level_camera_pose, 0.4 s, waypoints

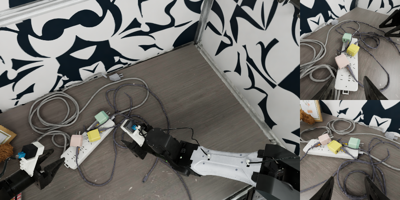R -85 669 217, -77 46 45, 51 1 86, 56. L -320 644 137, 52 48 71, 82 -6 -57, 54. Camera 776, -1 88 47, 100 1 0
R479667304423546545551501586056 L420661284552548571582494443054

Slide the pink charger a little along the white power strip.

R481664302417535543546500589057 L419659284550548572583497444055
